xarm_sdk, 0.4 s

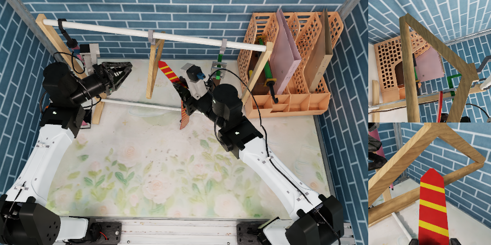R 420 1 344, 70 70 -16, 71 -70 1, 24. L 454 152 365, 61 -78 -9, -20 -26 94, 30. Camera 53 -17 922, 38 0 -92, 1 -100 0
right.set_servo_cartesian([419.7, 1.5, 343.7, 175.6, -81.0, 49.7])
right.set_gripper_position(222)
left.set_servo_cartesian([454.5, 152.1, 364.7, 95.3, -18.9, 36.4])
left.set_gripper_position(279)

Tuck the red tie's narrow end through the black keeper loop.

right.set_servo_cartesian([448.3, 27.4, 334.7, 179.2, -77.7, 50.8])
right.set_gripper_position(4)
left.set_servo_cartesian([454.3, 152.2, 364.9, 95.2, -18.9, 36.4])
left.set_gripper_position(278)
